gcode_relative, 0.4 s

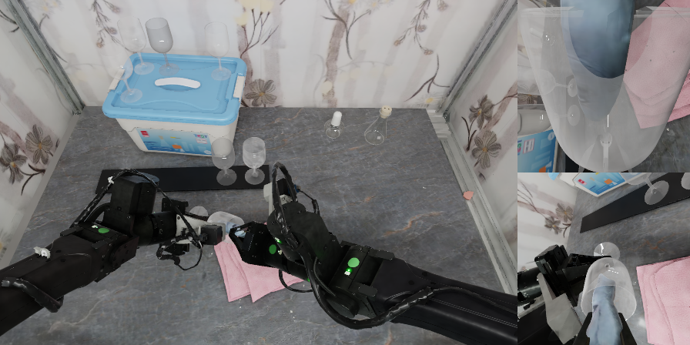R 242 42 164, 49 69 -53, 16 -67 -73, 21. L 300 121 104, 45 -61 -65, -79 6 -61, 6. Camera -6 -2 712, 58 2 -81, 2 -100 -1

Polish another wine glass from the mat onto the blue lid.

T1 G91 G1 X-0.2 Y0.4 Z0.0 A0.0 B-0.2 C0.1 S0.0
T2 G91 G1 X-0.5 Y-0.2 Z0.5 A0.0 B0.0 C0.0 S0.0
